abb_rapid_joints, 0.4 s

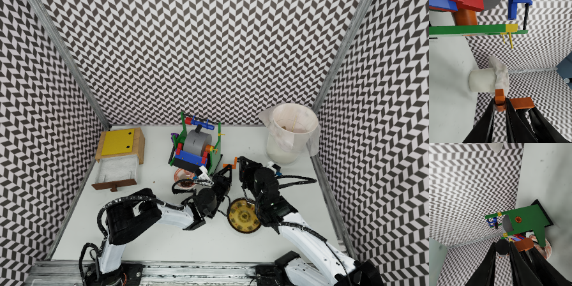R joints 27 60 34 14 8 98, 339 -159 236, 92 30 -24, -26 3 -97, 21. L joints -62 119 58 67 -36 -84, 339 -113 184, 90 -43 7, -9 -1 100, 18. Camera -103 -68 887, 63 2 -78, 1 -100 -1
T_ROB_R: MoveAbsJ [27.2,59.5,33.6,13.6,8.3,98.2], vmax, fine, tool0;
T_ROB_R: g_MoveTo 20.6;
T_ROB_L: MoveAbsJ [-62.0,119.0,58.1,67.1,-35.9,-83.6], vmax, fine, tool0;
T_ROB_L: g_MoveTo 17.6;

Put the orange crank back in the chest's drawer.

T_ROB_R: MoveAbsJ [27.7,59.5,33.8,13.3,9.2,98.4], vmax, fine, tool0;
T_ROB_R: g_MoveTo 45.1;
T_ROB_L: MoveAbsJ [-62.0,118.8,58.1,66.9,-36.4,-83.4], vmax, fine, tool0;
T_ROB_L: g_MoveTo 0.0;
